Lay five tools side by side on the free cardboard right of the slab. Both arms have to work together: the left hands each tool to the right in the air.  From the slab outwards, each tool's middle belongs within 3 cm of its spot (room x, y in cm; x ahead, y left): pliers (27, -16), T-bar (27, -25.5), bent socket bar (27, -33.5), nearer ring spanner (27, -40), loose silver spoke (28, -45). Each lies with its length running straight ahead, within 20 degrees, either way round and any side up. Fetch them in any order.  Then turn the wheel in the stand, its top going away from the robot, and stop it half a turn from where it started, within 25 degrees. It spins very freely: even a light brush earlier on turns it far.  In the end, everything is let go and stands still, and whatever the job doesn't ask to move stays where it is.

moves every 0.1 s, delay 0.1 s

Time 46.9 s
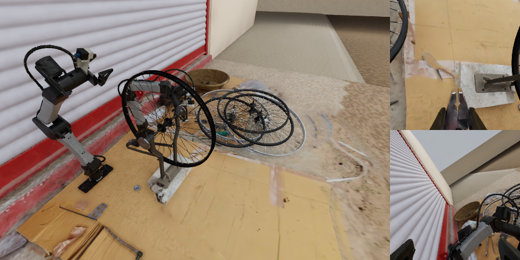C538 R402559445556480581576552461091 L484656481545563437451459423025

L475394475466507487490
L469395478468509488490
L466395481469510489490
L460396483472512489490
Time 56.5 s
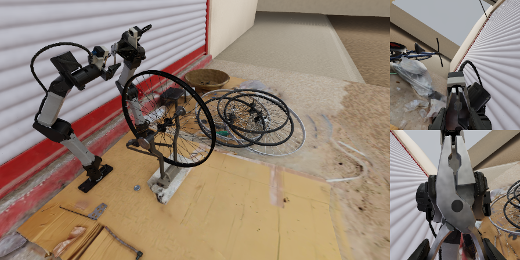C538 R410559457556481581572559464058 L416545447474471408425446539025

R502501498 L497498503
R502501498 L497498503
R502501498 L496498503
R502501498 L497498503499500500524
R502501498 L497498503499500500524
R502501498 L497498502499500499521
R499496499 L499502499
R499496499 L499502499
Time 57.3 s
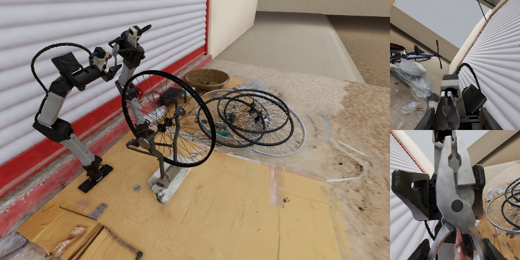C538 R410560457557483581571559462058 L415544448475468408426445539048

R499496499 L499503499501501498500
R499496499 L499503498501501497500
R499496499 L499503498501501497500
R499496499 L498503498501501497500
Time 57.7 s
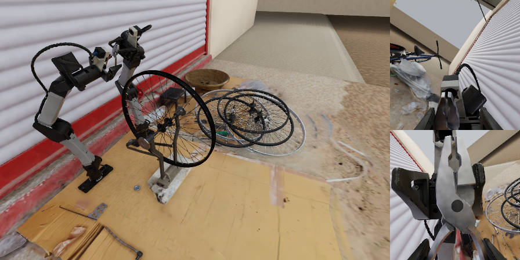C538 R411560457557483581571559462058 L415544448476468408426445539048

R499496499 L499504501501501497500
R499496499 L500505504501501497500
R495499493500504501490 L501506509501502497500
R489501488499506502490 L501507512501502496500
R484509477497511504490 L511522512504498495500
R477513470495515504490 L522538511508493494500
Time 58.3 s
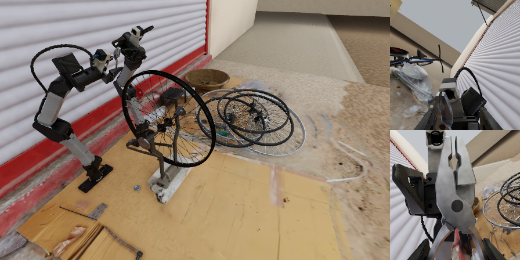C538 R412564454563488577564563457058 L418545452481465408424446536048

R475522464492519504490 L540555506512487495500
R478532462489520506490 L551564502514484495500
R491544460487521510490 L557570501514483495495
R503551459487521513490 L562574502515482495495
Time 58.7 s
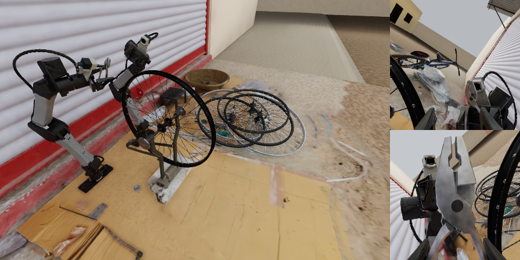C538 R404572439582499557545562436058 L432560456500472404418445516047

R509556458487519515490 L562577506515482496495
R516560455488518517490 L561578509515483496500
R517559453489515517490 L558580512515483497500
R515555453490513515490 L555579514515484496500
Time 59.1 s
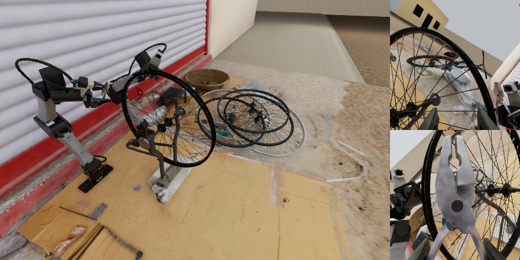C538 R409592421592522532512562422058 L451581460522483404417445491042

R515552453490511514490 L553579517515483496500
R516552452490509514490 L551580519515483496500
R518552452491506515490 L547581521516484497494
R519553451491505515490 L544581522517484497494
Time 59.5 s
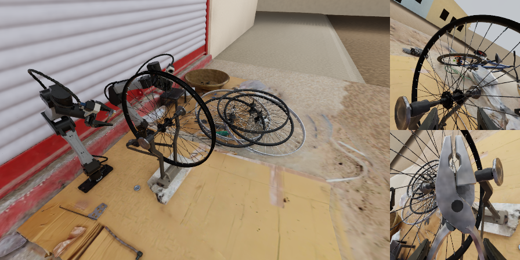C538 R414612404589543514485557419058 L467604467542494409422448467040

R521555454491502516490 L540581523519485497495
R522558456491501516490 L538582523520485497500
R522556461490499515490 L536585524522486498500
R524557462489498515490 L535588524524487500500
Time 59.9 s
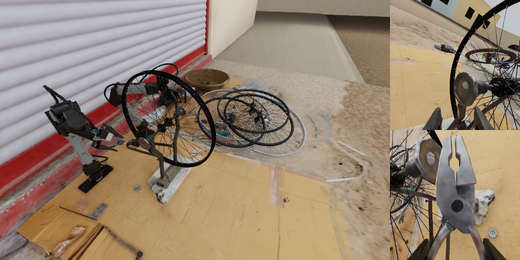C538 R419635389575565508467548419058 L479627475560508420430456443036

R528558465489496515490 L532589525526487501495
R530561467488495515490 L528590526527488502495
R532563474488493514490 L524590527529489503500
R533564478487492514490 L522590529531489504500
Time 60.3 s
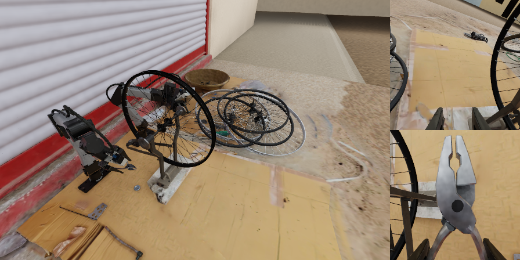C538 R425659379557582505458534416058 L489654483572528437444469423031

R533564480487491514490 L519587530532490504500
R533566482486491514490 L516584532533491504500
R529568482487491514490 L513578532534493504494
R526570482487492514490 L511574532534494504494
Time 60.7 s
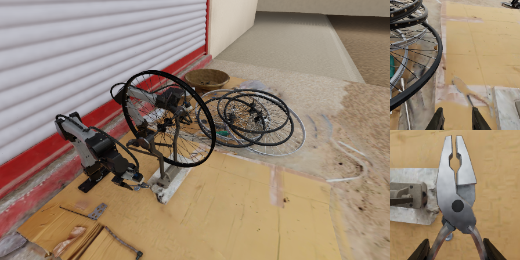C538 R431684374537593500460516410058 L494680494577551461459491409029

R520566480490493512490 L508570534534494505495
R515563479492494509490 L505568535534494506500
R511551483494496505490 L502560533531496506500
R510541487496497502490 L501552531528497506500
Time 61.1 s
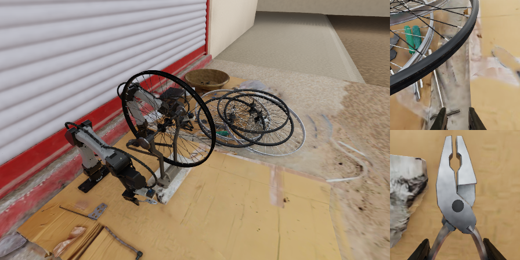C538 R433707369521598495464503407058 L496701507575566489470518406025

R510532492497497499490 L500539524522499505500
R510529495498498498490 L499530517517501504500
R509527498499498498490 L499519507511503502500
R508526500 L498514500506505502500
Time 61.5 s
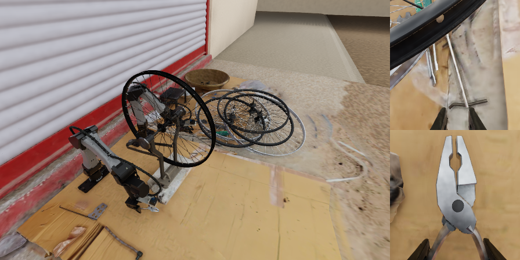C538 R434717367519598492465499406058 L496709514572569506475535410025

R508516500501499497490 L498511495503506502500
R508508501501499497490 L497512492501506503500
R508502502501499497490 L496514491500507504500
R508502502501499497490 L495514491499507504500
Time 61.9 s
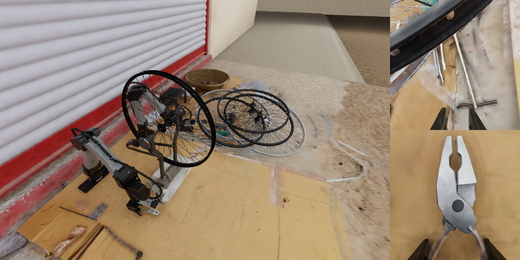C538 R434721366519598492466498406058 L496709516574567509476539411025

R508502502501499497490 L495514491499507504500
R506502503502499498490 L495515489499507504500
R505502504 L495515488499507504500
R504503504 L495514489499507504500
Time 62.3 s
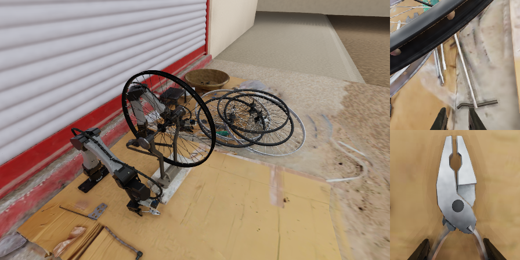C538 R435721366520597491466498406058 L496709516574567510476539411025

R504503504 L495514490499507505500
R504503504 L495514490499507505500
R504503504 L495514490499507505500
R504502504 L495514490499507505500
R504502504 L495514490499507505500
R504502504 L496513491499506504500
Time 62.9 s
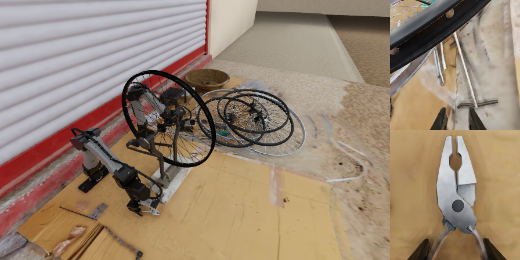C538 R435721366520597491466498406058 L496709516573568509475539412025

R503502504 L496511492498505503500
R503502503 L496507494498503502500
R503502503 L498504495498502501500
R503502503 L499503496
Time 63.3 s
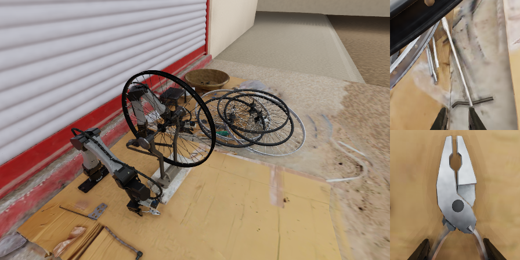C538 R435721366521597491466499406058 L496711515572569507472538412025

R503502502 L499503496
R503502502 L499503496
R503502502 L499503496
R502502502 L499503496
R502502502 L499502497
R501502502 L499501498
R501502502
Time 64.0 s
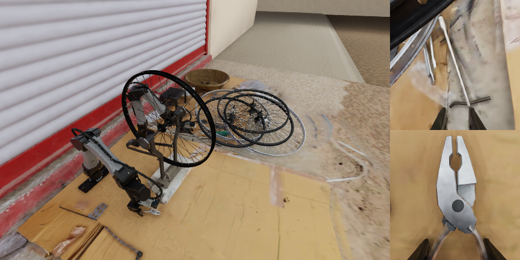C538 R435721366521597492466499406058 L495712514572570506471537412025

R501502502
R501502502
R501502502
R501502502
R501502502
R500502502
